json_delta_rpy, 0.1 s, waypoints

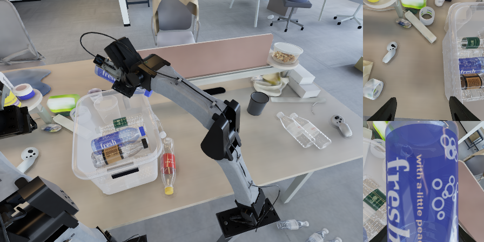R 479 95 325, 80 22 -56, 55 -62 55, 64. L 305 387 339, 54 3 -84, 6 -100 1, 70. Camera -115 45 719, 65 -18 -74, -26 -97 0

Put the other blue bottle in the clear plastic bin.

{"right": {"position": {"x": -23.0, "y": 68.4, "z": 0.0}, "rotation": {"roll": -9.3, "pitch": -4.5, "yaw": 20.6}, "grip": 0.61}, "left": {"position": {"x": 0.4, "y": -0.8, "z": 0.4}, "rotation": {"roll": 0.4, "pitch": -0.1, "yaw": -0.5}}}
